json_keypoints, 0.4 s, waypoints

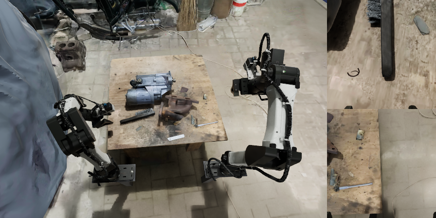R 277 -326 295, 44 -1 -90, 1 -100 1, 94. L 268 309 77, 19 -64 -75, -96 -26 -2, 51. Camera -142 49 900, 48 -3 -87, -4 -100 1
{"right": {"points": [224.4, -325.6, 402.4, 276.6, -269.5, 293.9, 277.6, -383.5, 295.3]}, "left": {"points": [245.3, 385.0, 166.7, 233.7, 299.4, 76.3, 301.8, 317.9, 77.6]}}

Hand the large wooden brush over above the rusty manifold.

{"left": {"points": [244.9, 373.0, 156.9, 233.0, 281.8, 72.2, 300.5, 301.0, 71.2]}}
